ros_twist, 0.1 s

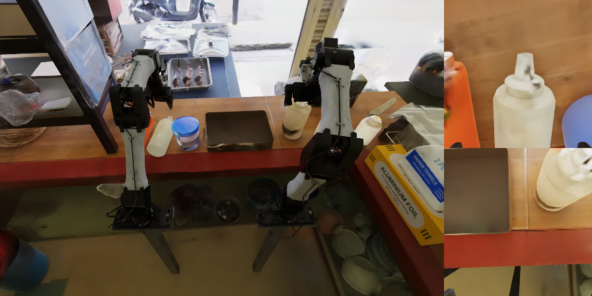R 278 -298 303, 46 3 -89, 1 -100 -3, 95. L 456 234 149, 10 -3 -99, -14 -99 1, 78. Camera -342 -4 796, 65 -3 -76, -3 -100 1

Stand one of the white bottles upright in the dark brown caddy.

right_twist: {linear: {x: 0.000, y: 0.000, z: 0.000}, angular: {x: 0.00, y: 0.00, z: 0.00}}
right_gripper: {position: 0.095}
left_twist: {linear: {x: 0.023, y: -0.012, z: -0.029}, angular: {x: 0.02, y: 0.05, z: -0.03}}
left_gripper: {position: 0.078}
